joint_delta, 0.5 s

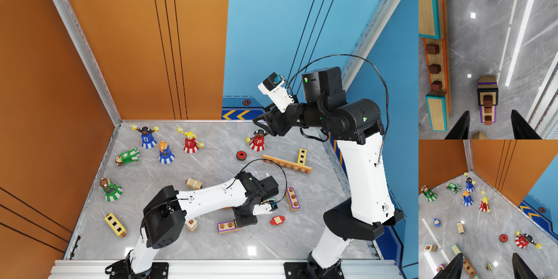R joints 27 102 150 -84 -14 -16, 330 -93 453, 59 57 -57, 73 -68 8, 58. L joints -66 116 99 -71 1 15, 161 -60 94, 0 -5 -100, -99 -15 1, 48. Camera -122 63 883, 64 0 -77, 0 -100 0

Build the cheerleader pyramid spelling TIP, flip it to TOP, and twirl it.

R499497487509500498501 L501504507483488501501
